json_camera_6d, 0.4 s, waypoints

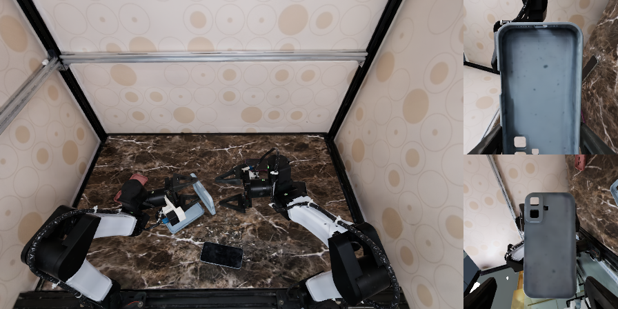R -30 112 745, -99 10 4, 10 82 57, 95. L -114 113 783, 98 -20 8, 12 80 59, 74. Camera 900, 1 -64 -77
{"right": {"position": [-0.030, 0.112, 0.745], "rotation": [-0.023, -0.571, 0.821, 0.101, 0.815, 0.570], "gripper": 0.095}, "left": {"position": [-0.114, 0.113, 0.783], "rotation": [0.179, 0.566, -0.805, 0.116, 0.800, 0.589], "gripper": 0.074}}

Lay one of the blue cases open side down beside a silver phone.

{"right": {"position": [-0.077, 0.131, 0.745], "rotation": [0.056, -0.598, 0.800, 0.142, 0.797, 0.586], "gripper": 0.095}, "left": {"position": [-0.114, 0.112, 0.784], "rotation": [0.179, 0.565, -0.805, 0.116, 0.801, 0.588], "gripper": 0.056}}
